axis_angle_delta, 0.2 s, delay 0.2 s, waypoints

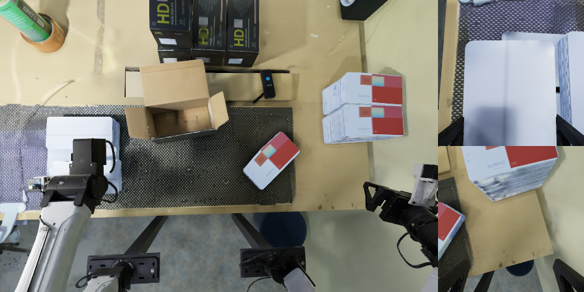R 238 -456 215, 47 -12 -88, -26 -97 -1, 94. L 278 321 83, 5 50 -87, 100 1 7, 92. Camera 302 10 769, 9 -9 -99, -1 -100 9

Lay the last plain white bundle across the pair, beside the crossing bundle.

right position: 0.0 0.1 0.0; rotation: 0.02 -0.14 -0.99 0.4; gripper: 9.5
left position: 2.2 3.1 -0.8; rotation: 0.95 0.01 0.33 1.6; gripper: 5.2
